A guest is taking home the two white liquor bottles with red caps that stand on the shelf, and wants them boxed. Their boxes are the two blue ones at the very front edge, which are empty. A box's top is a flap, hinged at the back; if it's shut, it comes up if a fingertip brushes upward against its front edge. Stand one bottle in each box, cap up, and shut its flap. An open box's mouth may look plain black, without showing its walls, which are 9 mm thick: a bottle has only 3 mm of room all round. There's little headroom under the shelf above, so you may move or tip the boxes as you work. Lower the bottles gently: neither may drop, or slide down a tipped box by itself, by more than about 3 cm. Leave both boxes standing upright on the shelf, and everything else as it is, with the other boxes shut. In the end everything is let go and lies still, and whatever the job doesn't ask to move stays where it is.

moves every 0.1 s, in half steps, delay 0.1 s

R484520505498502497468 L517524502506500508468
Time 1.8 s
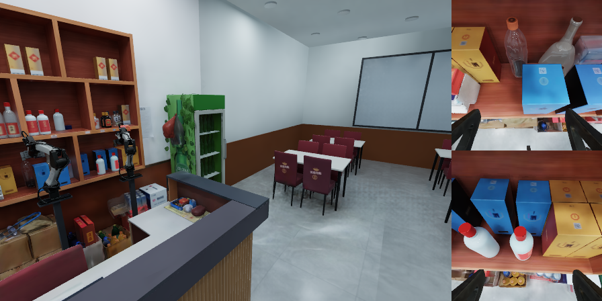C514 R209620803434556550561500579094 L099618669436555554564499577094

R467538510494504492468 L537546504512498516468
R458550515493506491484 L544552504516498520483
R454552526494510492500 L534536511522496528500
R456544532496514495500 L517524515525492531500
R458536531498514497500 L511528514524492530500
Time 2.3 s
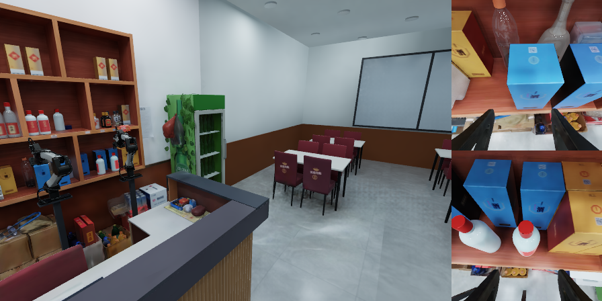C514 R203630804439565545560501580063 L109632669435549558566499575063

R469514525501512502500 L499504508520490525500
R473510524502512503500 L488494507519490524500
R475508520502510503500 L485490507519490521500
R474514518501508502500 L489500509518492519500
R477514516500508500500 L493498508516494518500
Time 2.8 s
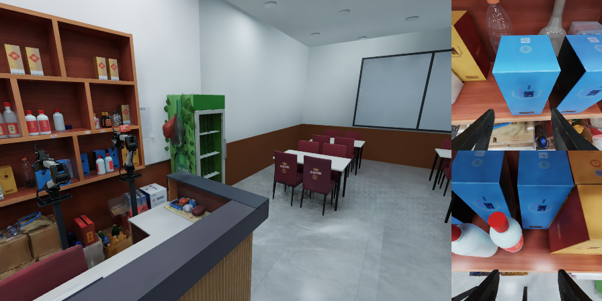C514 R198636806443568546563500578063 L112641671431539560566500575063

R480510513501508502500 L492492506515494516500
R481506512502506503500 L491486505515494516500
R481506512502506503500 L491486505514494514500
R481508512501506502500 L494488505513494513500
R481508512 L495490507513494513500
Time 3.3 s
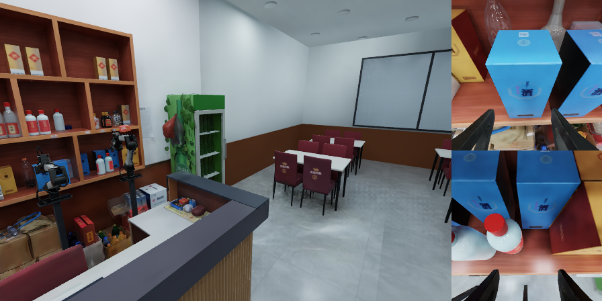C514 R195639808445570546564500577063 L112645673429534561565500576063

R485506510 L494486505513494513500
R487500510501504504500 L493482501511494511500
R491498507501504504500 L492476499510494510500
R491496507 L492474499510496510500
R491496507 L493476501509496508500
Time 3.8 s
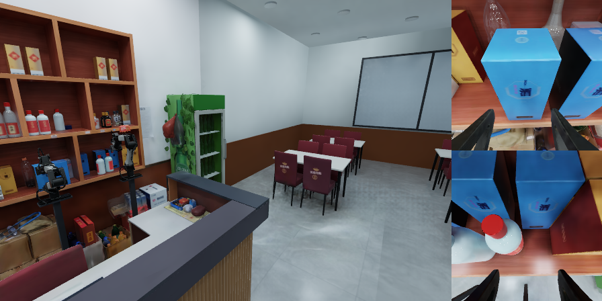C514 R194641808447571546565500576063 L112647673428531561565500576063

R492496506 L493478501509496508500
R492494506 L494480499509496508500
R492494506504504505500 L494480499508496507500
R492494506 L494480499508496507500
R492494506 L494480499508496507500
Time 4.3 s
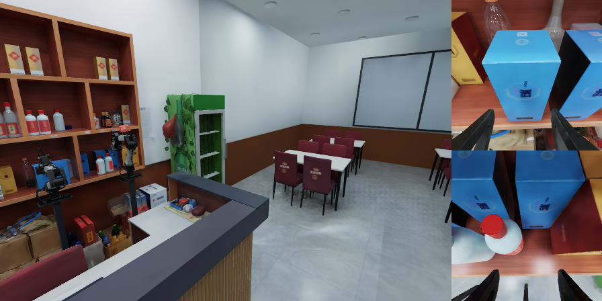C514 R194641808447571546565500576063 L112646673427531562565501576063

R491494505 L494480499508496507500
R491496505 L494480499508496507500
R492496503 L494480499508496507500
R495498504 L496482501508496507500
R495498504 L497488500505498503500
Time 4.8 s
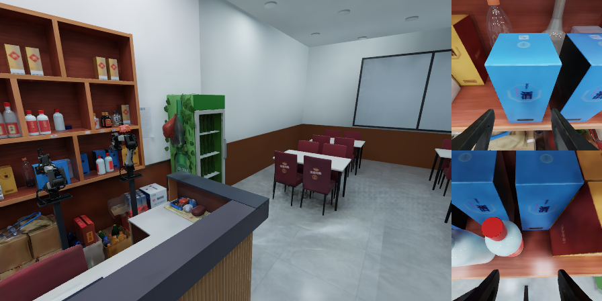C514 R193640809446570547566500575063 L111645673426529561564500577063

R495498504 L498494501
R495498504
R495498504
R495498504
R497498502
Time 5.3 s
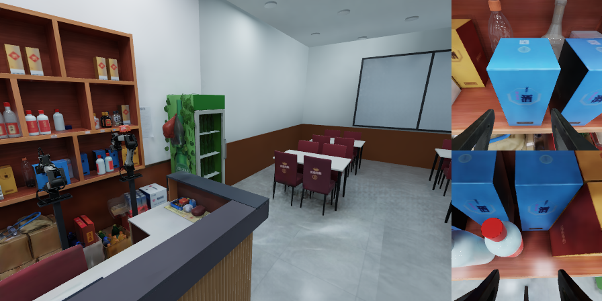C514 R193640809446570547566500575063 L111644673426527561564500577063

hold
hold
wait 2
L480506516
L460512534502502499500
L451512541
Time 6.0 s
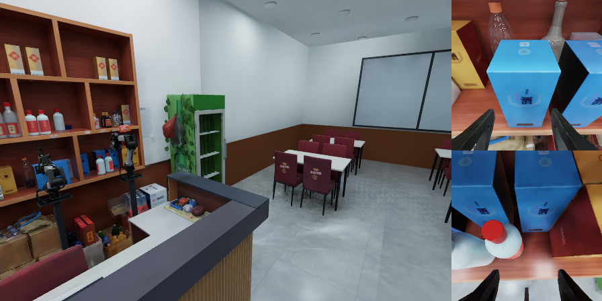C514 R193640809446569548566500575063 L110644675426527561563500577063

L455502540
L468476530508502507500
L474462525509502508500
L484450518509502508500
L490440513509504508500
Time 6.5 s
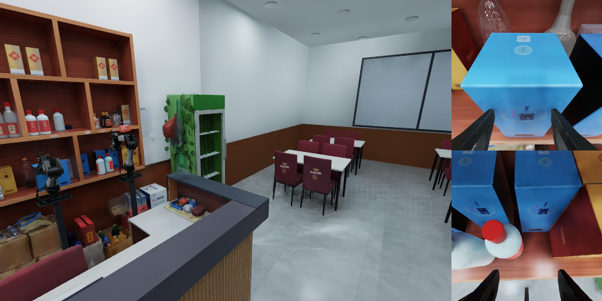C514 R193640809446569548566500575063 L103649680427532560563499577063

L492430509509504508500
L493422511509504508500
L493424508507502505500
L495430507505502503500
L495434507
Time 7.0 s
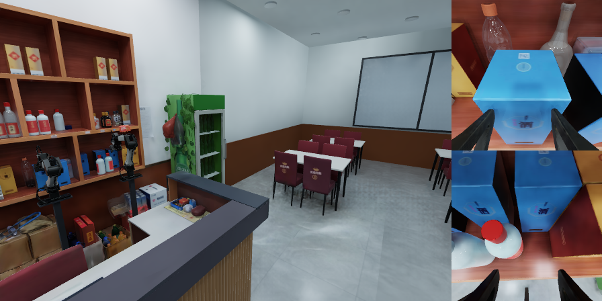C514 R193640809446569548566500575063 L101640682426528561563499578063

L493436508
L493440508
L495452507
L509478495496504495500
L522496485495504494500
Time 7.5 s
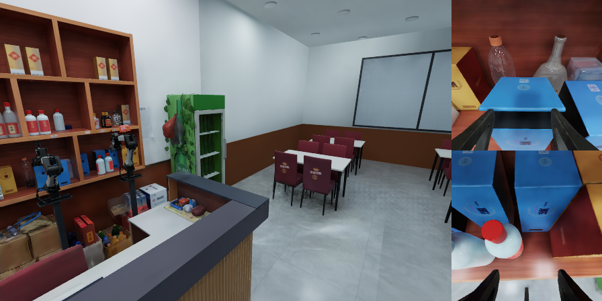C514 R193640809446569548566500575063 L100629683425523562563499578063

L524524481494502492500
L524542481494502492500
L511554494494502492500
L498560504493504491500
L477530523495504494500
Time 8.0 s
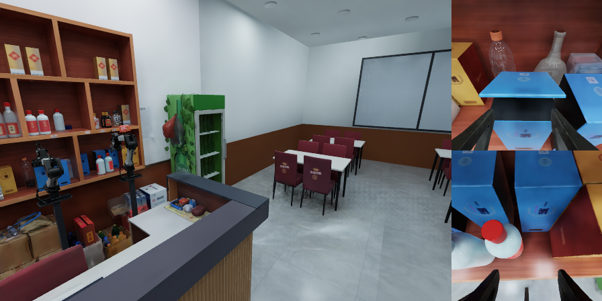C514 R193640809446569548566500575063 L103633681425525561563499578063

L462500535
L449470545
L443434550505502506500
L438422551507502505500
L440416553508504507500
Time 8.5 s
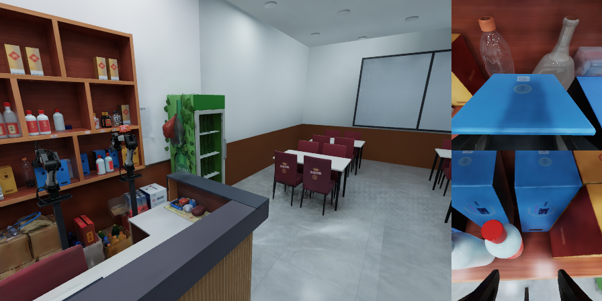C514 R193640809446569548566500575063 L094636688427533560563499578063

L441424551509504508500
L442440549508504507500
L453454537507502505500
L462458530507502505500
L491458512505504506500
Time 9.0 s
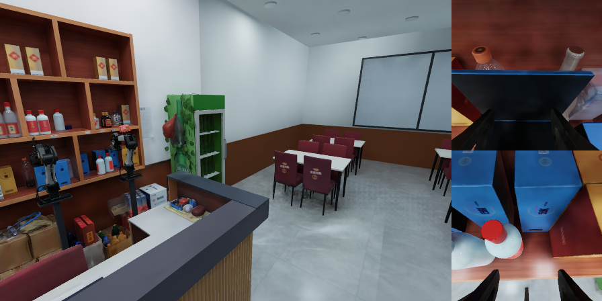C514 R193640809446569548566500575063 L083629697427532560563499578063

L513460500504508505500
L543464487501512502500
L571466477499516498500
L592476471495520494500
L571500480493518491500
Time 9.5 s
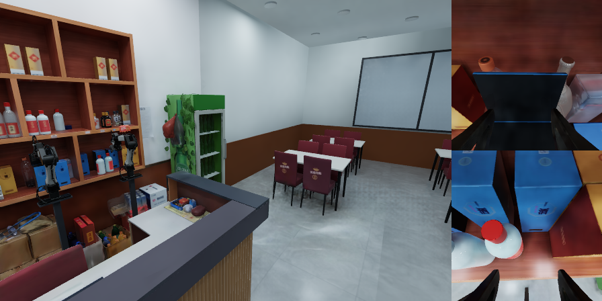C514 R193640809446569548566500575063 L087622694426527562564499577063

L579528494486522486500
L588546505481524482500
L606546505481528482500
L581534500484520487500
L575536502484518487500
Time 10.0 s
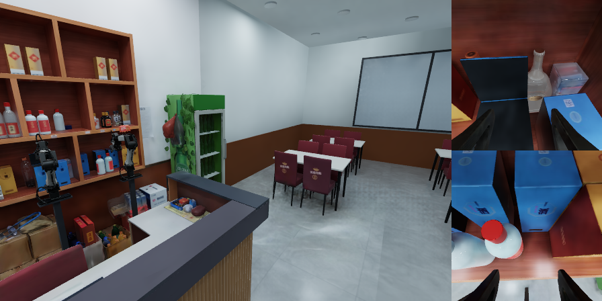C514 R193640809446569548566500575063 L102620694434530569572498569063

L577542511482518486500
L592544517480520485500
L569536504483512488500
L564532500484508490500
L567530504484508490500
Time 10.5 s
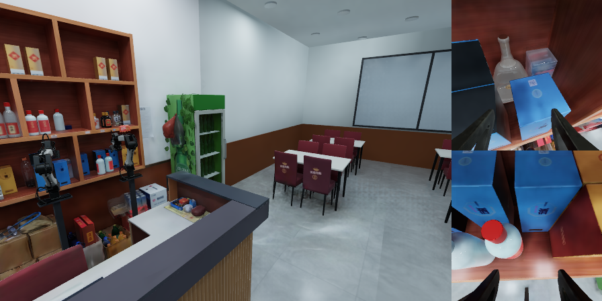C514 R193640809446569548566500575063 L117623698446536576581498558063

L581528512484514490500
L558522503487508493500
L551516506488504494500
L554512516488504494500
L568510531486510496500
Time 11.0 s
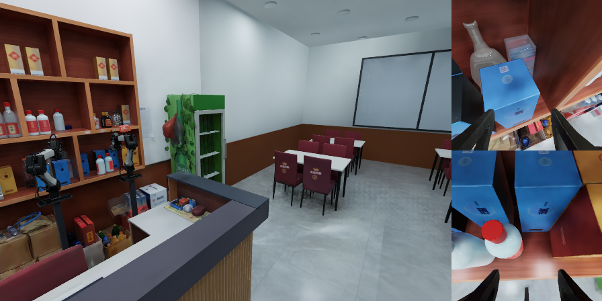C514 R193640809446569548566500575063 L132627703456543579587498549063

L545502521489504496500
L541502523489504496500
L548506526489504496500
L566498535490510497500
L547498524492506499500
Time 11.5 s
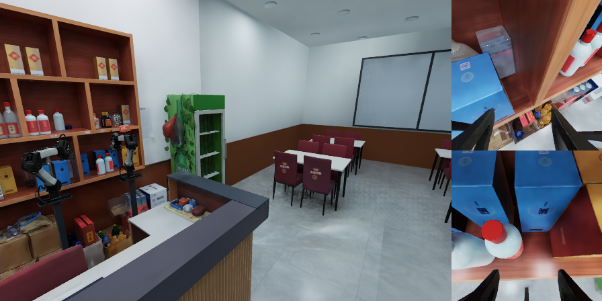C514 R193640809446569548566500575063 L145630711465549580591498541063

L539500527490504497500
L541502536490506497500
L557504549488510497500
L543502535490508497500
L537502540492508499500
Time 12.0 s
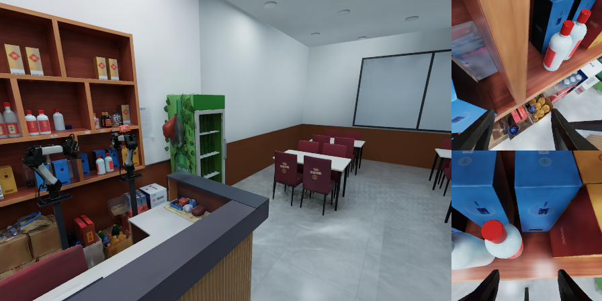C514 R193640809446569548566500575063 L156633720473554580594499533063

L537500547492508499500
L548504564490510497500
L540502550493510498500
L538502552495510497500
L540498560496510495500
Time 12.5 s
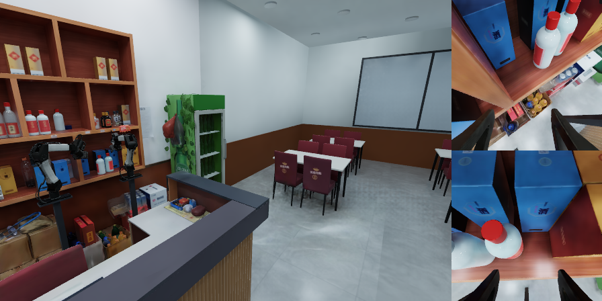C514 R193640809446569548566500575063 L163636730477559577596501529063

L552498579495514494500
L543498558495512494500
L533500561496510495500
L526498569498508494500
L526502584496508495500
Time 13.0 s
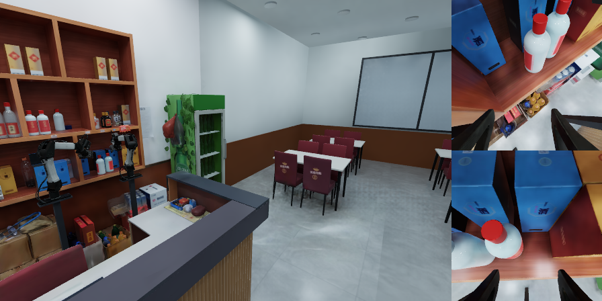C514 R193640809446569548566500575063 L169638743480562576597500526063

L522508589496508495500
L515510590496506495500
L512506587496506495500
L501510586495506497500
L488514576493506498500
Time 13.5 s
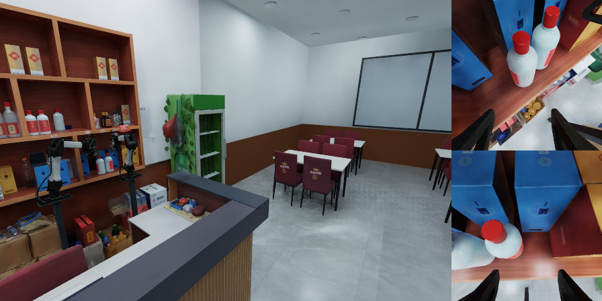C514 R193640809446569548566500575063 L173640761482563576597498524063

L484520564492506499500
L487522538490506500500
L489524529488508501500
L490522523488508501500
L487522526488506501500
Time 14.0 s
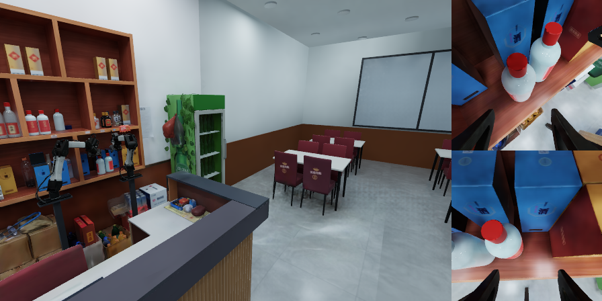C514 R193640809446569548566500575063 L171641771483562576597497525063

L486524521488506501500
L488526517487506503500
L490526513487508503500
L490524513488508501500
L489524511488508501500
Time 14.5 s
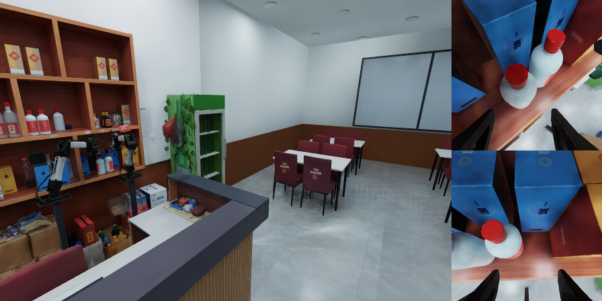C514 R193640809446569548566500575063 L169642776483562576597497525063

L489524511488506501500
L492522509488506501500
L494520502488506501500
L494520499488508501500
L493518498488508501500
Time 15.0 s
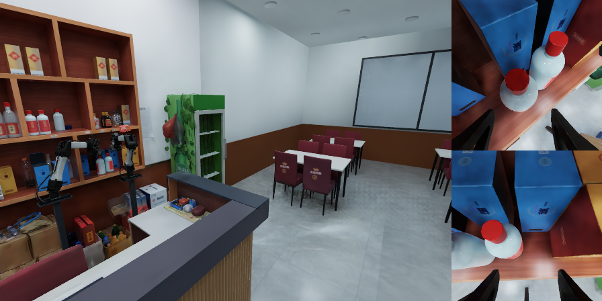C514 R193640809446569548566500575063 L169643778483562576597497525063

L493518498488506501500
L495518497488506501500
L496518498488506501500
L496518498488506501500
L496518498488506501500
L496518498488506501500
L496520498488506501500
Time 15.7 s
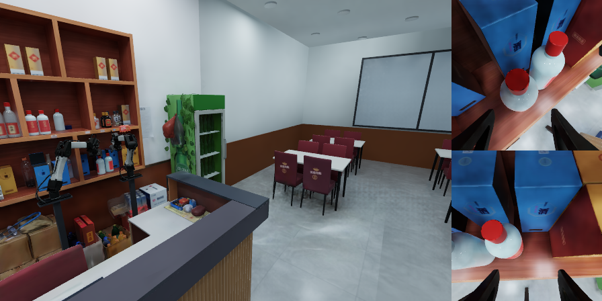C514 R193640809446569548566500575063 L169643778483563576597497524063

L495518497488506501500
L495516497491504502500
L496514498491504502500
L496514498491504502500
L496514498493504501500
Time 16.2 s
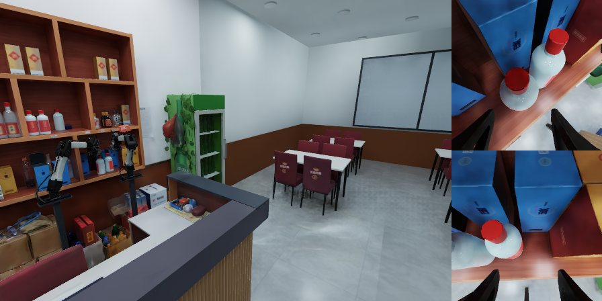C514 R193640809446569548566500575063 L169644778484564575597497524063

L496514498493504501500
L495516497493504501500
L495516497493504501500
L495516497493504501500
L495514497491504502500
L496516498491504502500
L496514498493504501500
L499510498494502502500
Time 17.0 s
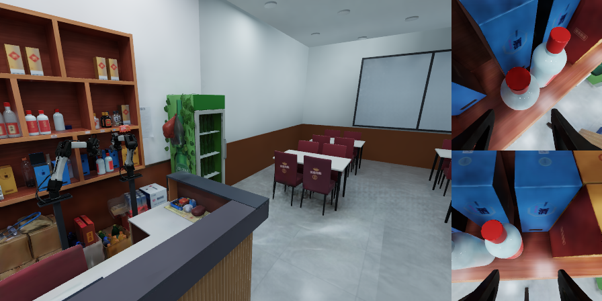C514 R193640809446569548566500575063 L168644777484565575597498523063

L499508498
L499508498
L499508498
L499508498
L499508498
L499506498
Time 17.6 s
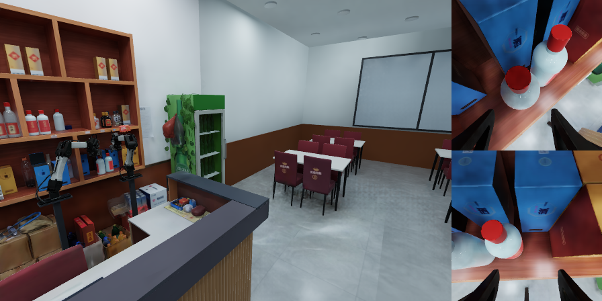C514 R193640809446569548566500575063 L168645777484565574597498523063

L500506500
L500506500
L500506500
L499504498
L499504498
L499504498
L500504500
L500504500
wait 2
L492508519
L484512535496502498500
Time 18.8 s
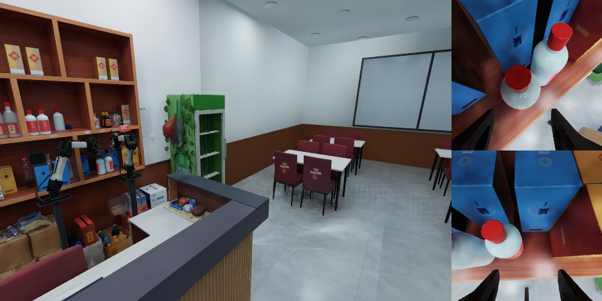C514 R193640809446569548566500575063 L168645778484566574597499523063

L479514542
L480518533493500498500
L490514516494500499500
L497512512
L499510511494502499500
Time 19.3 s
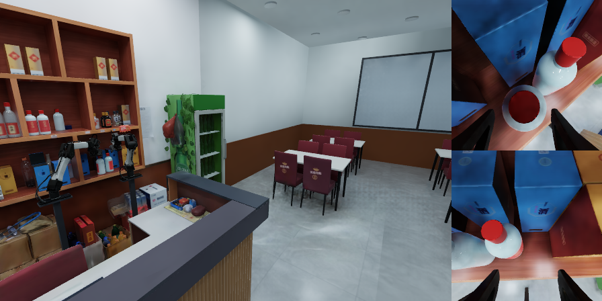C514 R193640809446569548566500575063 L164647785483567573597499524063

L497510515
L496512514
L493516511494500499500
L494514512
L494512512
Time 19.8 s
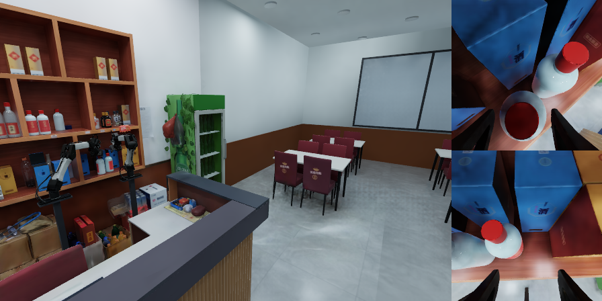C514 R193640809446569548566500575063 L164648788484567572597499523063

L495512504
L497510500
L496506498
L497506500
L497506500
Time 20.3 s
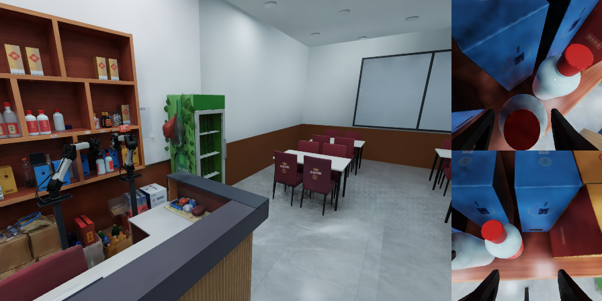C514 R193640809446569548566500575063 L164649789484568571597499523063

L497504500
L497504500
L497504500
L498504501
L498504501
L498504501
L497506500
L499506498
L499506498
L498510497497500500460
L499512496497500500460
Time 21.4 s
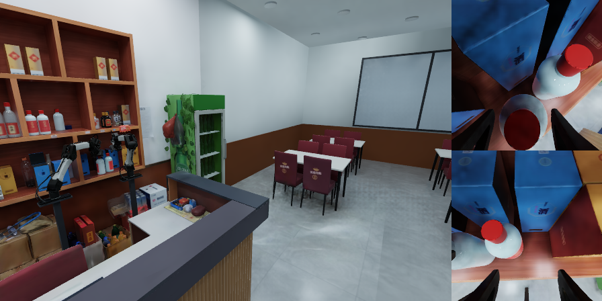C514 R193640809446569548566500575063 L164648790484568571597499523053

L499512496497500500460
L499512496497500500470
L497504500500498500470
L496496501503498500470
L494484505508496501490
L493472511512496503490
L495474509511496501490
L495472509511496501490
L495472509511496501490
L495472509511496501490
L495472509511496501490
L495472509511496501490
L495472509511496501490
L495474509511496501490
L495474509511496501490
L495474509511496501490
L495474509511496501490
L495474509511496501490
L495476509511496501490
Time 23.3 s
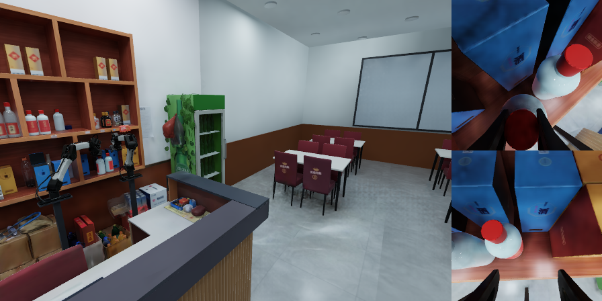C514 R193640809446569548566500575063 L164648790484568572597499523031

L496476508511498501490
L497476505508498501490
L497476502507498499490
L498478501506500501490
L498478501506500501490
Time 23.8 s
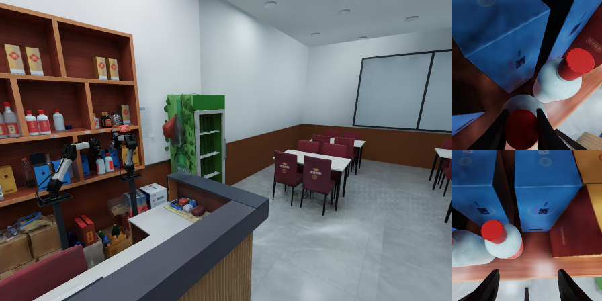C514 R193640809446569548566500575063 L163648791483566573597499524031

L498478501506500501490
L498476501506498501490
L498476501506500501490
L498478501506500501490
L498478501506500501490
L498478501506498501490
L498478501506498501490
L498478501506500501490
L498478501506500501490
L498478501506500501490
L498478501506498501490
L498478501506498501490
L498478501506500501490
L498478501506500501490
L498478501
L502470496507498499490
L504462492507498499490
L504454486508498501490
L508446481508498501490
L516440469508498501490
L523432459507498502490
L538424445506500501490
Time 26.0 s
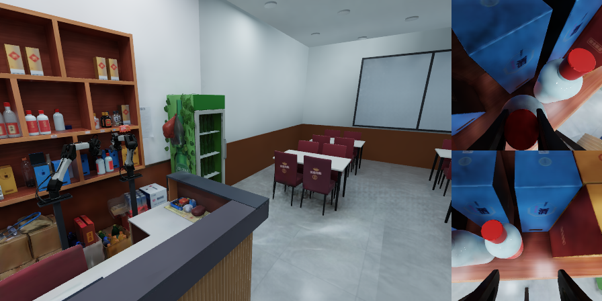C514 R193640809446569548566500575063 L163648790481566573597499525031

L553416435506502501490
L563408428507502499490
L566400425510502500490
L556388420514500499490
L544378414517496499490
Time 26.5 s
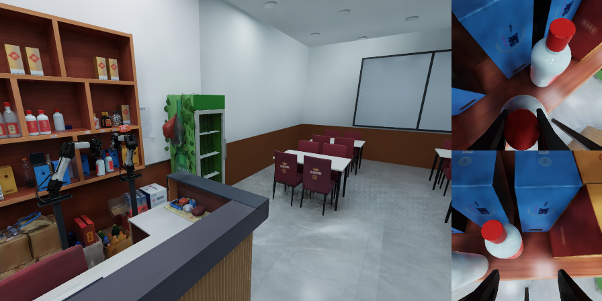C514 R193640809446569548566500575063 L171648780480569570597504524031

L528364409520490500490
L510366436524490499490
L503356436528486501490
L498364458531488501490
L496374465530488499490
